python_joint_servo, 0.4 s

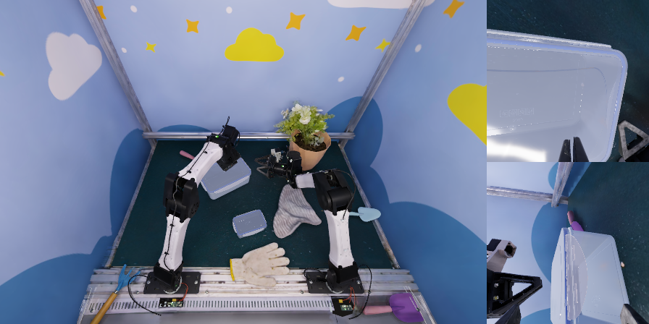R joints 14 133 77 41 -55 69, 503 -37 93, 35 92 -16, 7 -19 -98, 75. L joints -23 128 122 -61 1 -59, 476 94 127, 33 -16 -93, 55 -77 33, 0. Camera -124 52 876, 64 -1 -77, 0 -100 1
right.servo_j([0.243, 2.321, 1.340, 0.711, -0.963, 1.209])
right.gripper.move(0.075)
left.servo_j([-0.408, 2.238, 2.122, -1.070, 0.016, -1.034])
left.gripper.move(0.000)

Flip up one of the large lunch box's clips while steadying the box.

right.servo_j([0.258, 2.442, 1.485, 0.795, -0.986, 1.359])
left.servo_j([-0.409, 2.224, 2.124, -1.064, 0.007, -1.039])
